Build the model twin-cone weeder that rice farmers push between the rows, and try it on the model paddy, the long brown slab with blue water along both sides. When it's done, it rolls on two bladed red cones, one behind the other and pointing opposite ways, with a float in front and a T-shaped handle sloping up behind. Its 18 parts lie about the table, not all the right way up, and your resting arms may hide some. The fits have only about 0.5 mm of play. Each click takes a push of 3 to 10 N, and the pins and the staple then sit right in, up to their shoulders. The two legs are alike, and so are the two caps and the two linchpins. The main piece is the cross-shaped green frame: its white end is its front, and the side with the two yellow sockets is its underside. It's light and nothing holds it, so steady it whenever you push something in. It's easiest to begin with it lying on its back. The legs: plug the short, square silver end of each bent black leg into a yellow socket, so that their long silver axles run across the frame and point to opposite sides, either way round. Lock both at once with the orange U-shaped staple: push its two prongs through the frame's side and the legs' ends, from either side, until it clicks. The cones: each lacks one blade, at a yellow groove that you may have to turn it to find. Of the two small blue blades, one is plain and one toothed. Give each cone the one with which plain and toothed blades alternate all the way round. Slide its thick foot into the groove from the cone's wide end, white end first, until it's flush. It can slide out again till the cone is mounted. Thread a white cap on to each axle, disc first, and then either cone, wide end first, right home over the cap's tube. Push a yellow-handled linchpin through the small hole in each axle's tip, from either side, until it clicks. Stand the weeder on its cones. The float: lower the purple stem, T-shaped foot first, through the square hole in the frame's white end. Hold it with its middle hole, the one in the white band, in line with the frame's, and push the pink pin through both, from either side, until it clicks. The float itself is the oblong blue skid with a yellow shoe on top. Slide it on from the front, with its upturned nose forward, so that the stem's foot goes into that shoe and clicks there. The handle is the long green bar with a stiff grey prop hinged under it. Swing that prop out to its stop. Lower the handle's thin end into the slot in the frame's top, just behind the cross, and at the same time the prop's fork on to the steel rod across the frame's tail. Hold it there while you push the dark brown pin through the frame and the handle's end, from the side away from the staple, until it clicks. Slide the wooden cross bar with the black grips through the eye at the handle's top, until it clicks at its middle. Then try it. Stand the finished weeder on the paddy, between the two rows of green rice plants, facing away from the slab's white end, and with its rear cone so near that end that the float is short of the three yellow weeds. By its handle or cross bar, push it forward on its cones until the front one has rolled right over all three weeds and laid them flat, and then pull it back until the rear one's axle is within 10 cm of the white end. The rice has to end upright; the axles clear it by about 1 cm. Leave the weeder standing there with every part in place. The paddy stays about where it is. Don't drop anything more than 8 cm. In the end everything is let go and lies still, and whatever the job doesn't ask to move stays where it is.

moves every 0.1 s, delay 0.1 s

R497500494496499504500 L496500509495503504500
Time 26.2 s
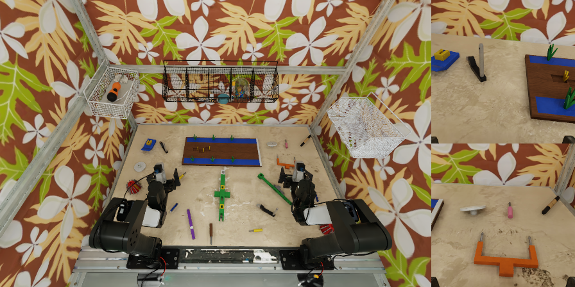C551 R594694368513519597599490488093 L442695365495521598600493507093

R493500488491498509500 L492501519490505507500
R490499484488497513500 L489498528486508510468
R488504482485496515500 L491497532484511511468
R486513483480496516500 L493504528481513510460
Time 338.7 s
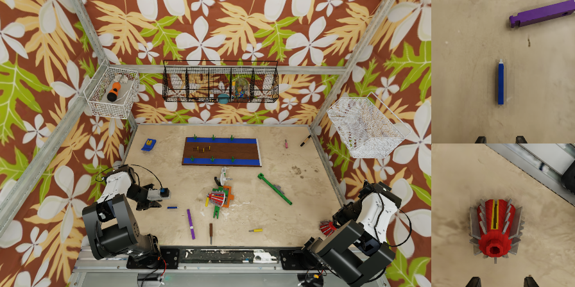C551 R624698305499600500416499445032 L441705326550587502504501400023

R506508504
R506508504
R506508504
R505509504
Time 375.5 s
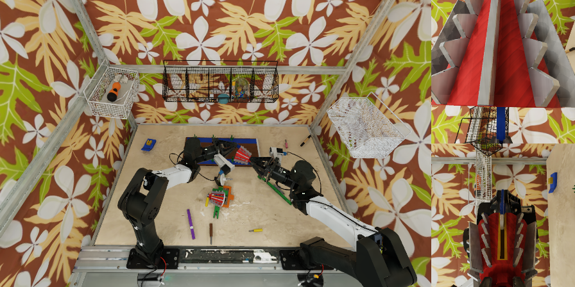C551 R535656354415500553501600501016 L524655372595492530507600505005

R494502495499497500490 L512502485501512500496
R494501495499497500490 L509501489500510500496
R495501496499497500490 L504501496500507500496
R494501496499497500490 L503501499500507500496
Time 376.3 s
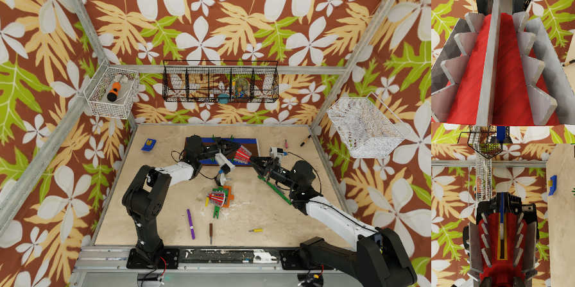C551 R535656354416501554501600500016 L526656372597493522507600504005

R493500493500495500490 L504501489498496498496
R493501493500495500490 L506501488498501498496
R493500494500495500490 L507500491499506499496
R493500494500495500490 L506499491501504500496
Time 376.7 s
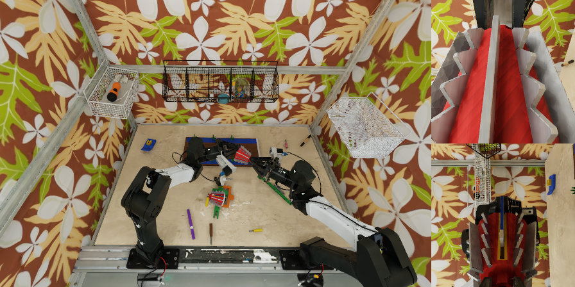C551 R535656354416501554501600500016 L527656370597492523507600504005

R494500494500495500490 L507498489502501501496
R493500494500495500490 L506499489
R493500494500495500490 L506499489
R493500493500495500490 L505499490
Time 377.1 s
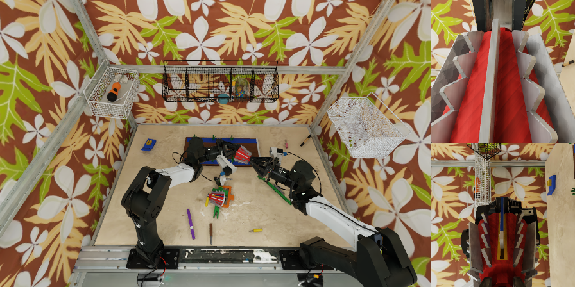C551 R535656354416501555501600500016 L528656370597492523507600505005

R493500493500495500490 L504499490
R493500493500495500490 L504499491
R493500493500495500490 L504499491
R493500493500495500490 L504499491
R493500493500495500490 L504499491
R494500493500495500490 L504499491
R494500494500495500490 L504499491
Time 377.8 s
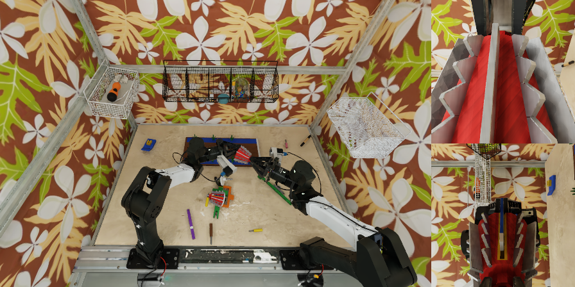C551 R535656354416501554501600500016 L528656369597493523506600505005

R494500494500495500490 L504499492
R494500494500495500490 L504499492
R494500494500495500490 L504500492
R494500494500495500490 L504500492
R494500494500496500490 L503499496500501500514
R495500495500496500490 L502499500500500500507
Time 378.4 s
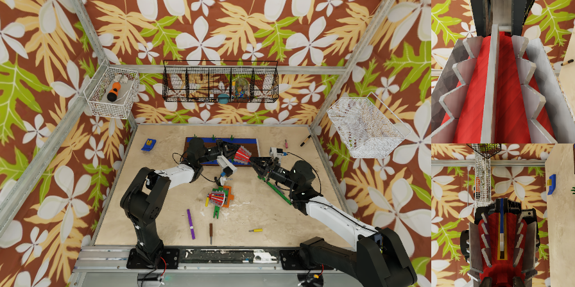C551 R535656354416501554501600500016 L528656369597493524506600505006

R495500495500496500490
R501498501 L499500502
R502498503 L497500504
R502498503 L495500506
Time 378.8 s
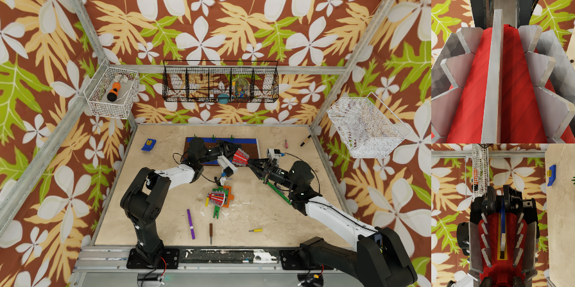C551 R533657352413502550502600499016 L528656369597493524506600505012

R503497503 L493500508
R503497503 L492500510
R503498503 L492500511
R503498504 L493500512
R504498505 L493501513
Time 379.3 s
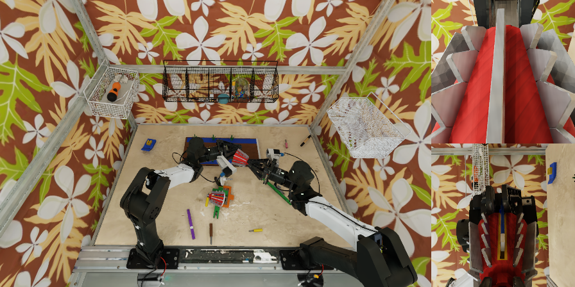C551 R533656351413502548501600499016 L528655368598493521506600505012

R504498506501503501490 L493501513500497500500
R504498506 L493501513500497500500
R504498506501503501490 L493502514500496500500
R504498506501503501490 L494502514500496500500
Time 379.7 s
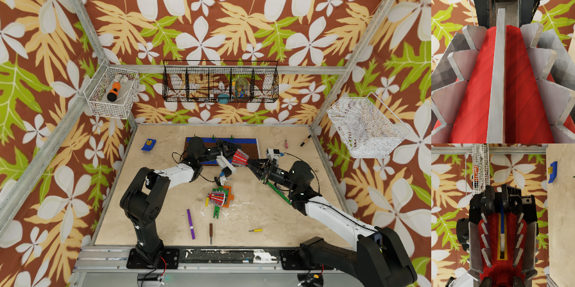C551 R533656351412501548501600500016 L528655368598493520506600505012

R505498506501503501490 L494502514500496500500
R505498505501503500490 L494502513500496500500
R505498505500503500490 L494502513500496500500
R505498505500503500490 L494502513500496500500
R505498505500503500490 L494502513499496500500
R505498505500503500490 L494502513499496500500
R505498505500503500490 L495502512500497500500
R504498505500503500490 L495502512500497500500
R504498505500503500490 L495502512500497500500
R504498505 L496502511500497500500
R504498505500503500490 L496502511499497500500
R504498505 L496502511499497500500
R504498505 L495502512499497500500
R504498505500503500490 L495502512500497500500
R504498505 L495502511500497500500
R504499504 L496502511500497500500
R503499503 L496503511499497500500
R502499503 L496503511499497500500
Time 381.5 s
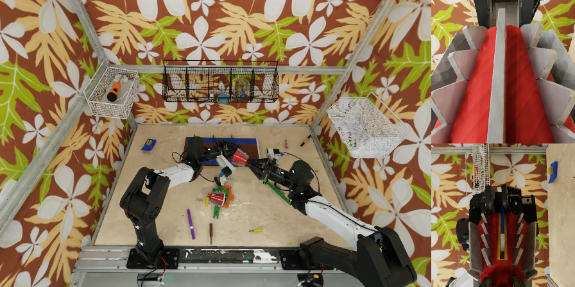C551 R532656351412501548501600500016 L527655368598493520506600506012

R502499503 L495503511499497500500
R502499502 L493503509500497500500
R502499502 L491504507500497500500
R502499502 L491505506499497500500
R502499502 L489506504499497500488
R502499502 L487507502499497500488
R502500503 L487505502500497499500
R503499503 L488503502500497499500
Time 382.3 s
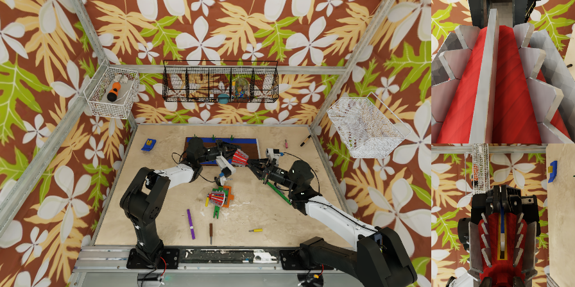C551 R532656351412502548502600499016 L527656368598493521506600504004

R503498503 L488502502
R503497504502503501490 L490501501
R503497504502503501490 L500500500500500500497
R504497504502503501490
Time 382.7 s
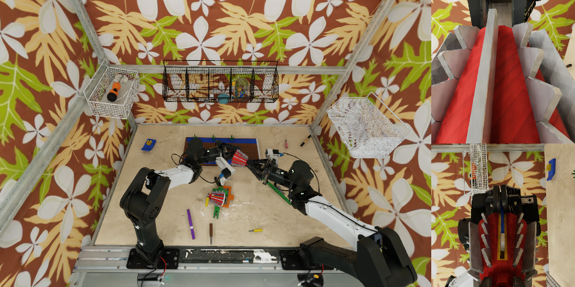C551 R532657351412503547502600498016 L527656368597493521506600504004

R504497504502503501490
R503497504502503501490 L498500502
R503497504502503501490 L498500502500499500514
R504497504502503501490 L498500502500499500510
R504497504502503501490 L498500502500499500507
R503496504502502501490 L498500502
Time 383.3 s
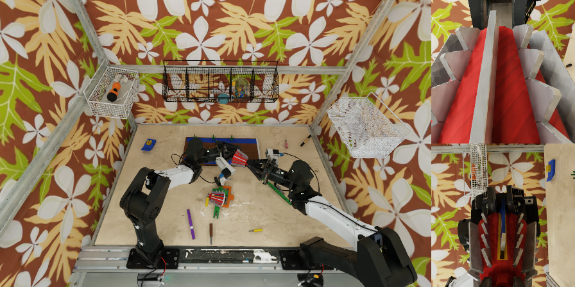C551 R532657351412503548502600498016 L527657368597493521506600504014

R503496504502502501490 L498500502
R503496504502502501490 L498500502
R503496503502502501490 L498500502
R503496503502502501490 L493500504
R503496503502502501490 L488501506
R502496503502502501490 L490501504
R502496502503501501490 L488501504
R500496500 L488502503
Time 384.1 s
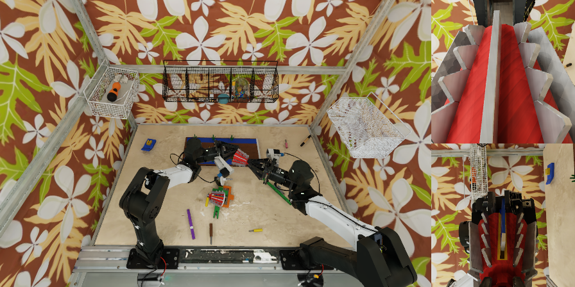C551 R533657352413503549502600498016 L525656368598493520507600505014

R500496500 L487503503
R499496499 L488503503
R499496499 L489504502498499500486
R499496499 L488505500498499500486
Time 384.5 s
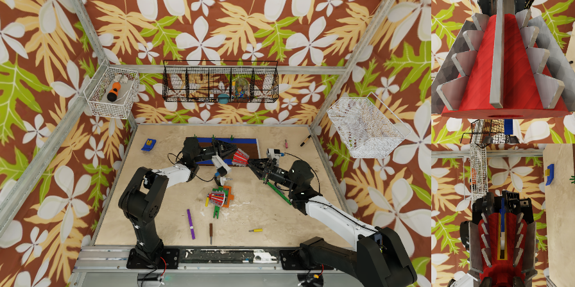C551 R533657352413503550502600498016 L523656369598492520507600507003

R499496499 L487506500
R499496499 L488506500497499500500
R499496499 L492505500497499500500
R499497499 L494505500497499500500
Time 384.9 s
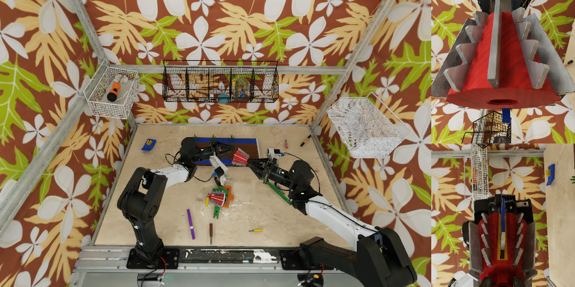C551 R533656352413502550502600499016 L520656369598492519507599507000

L495505500496498500500
L495506500496498500500
R500502499 L495506501496498500500
R500503499 L495506501496498500500
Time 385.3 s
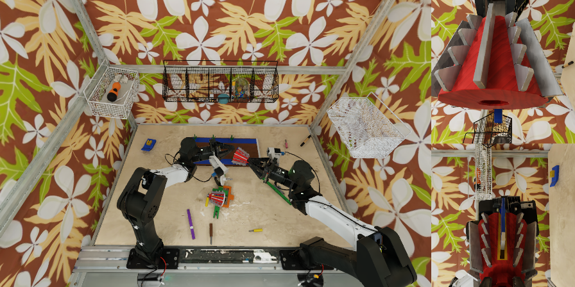C551 R533655352413500550501600501016 L520656368598491519507599508000

R500503499 L495506502496498501500
R500503500 L495506502496498501500
R500503500 L495507502496498501500
R500503500 L495507502496498501500
R500503499 L495508502496498501500
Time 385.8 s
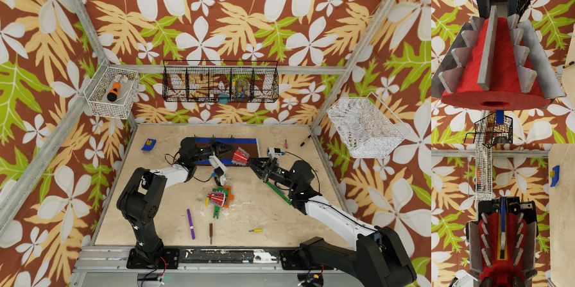C551 R533655352413500550501600501016 L520655368598491518507599508000

R500503499 L495508502496498501500
R500502499 L495508502496498501500
R500503499 L495508502496498501500
R500503499 L495508502496498501500
R500503499 L496506502496498501500
R500503499 L498504502497498500500
R500503499 L499502502
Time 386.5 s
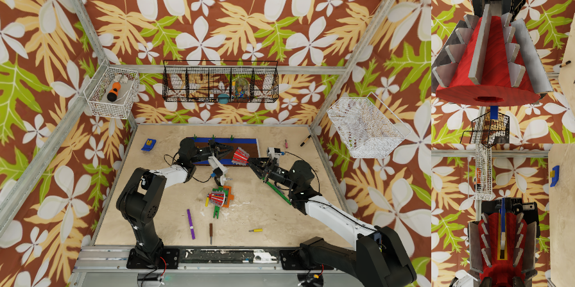C551 R533655352413500550501600501016 L519657368598492519507600506000

R500502499 L499502502
L499502502
L500501502
L500501502
L500500502
L500501502
L500501502
L500500502
L500500502
L502499504
L504498506
L504498506
L506497506
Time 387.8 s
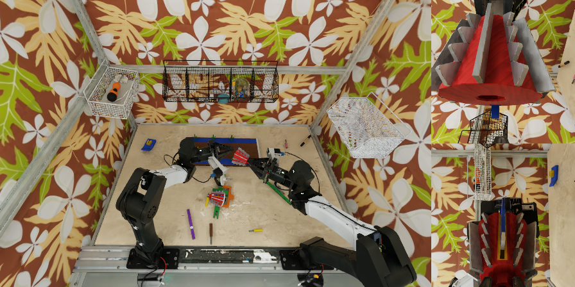C551 R533656352413501550501600501016 L519657368598493520507600505000

L508496507
L510496505
L511498502
L512500499
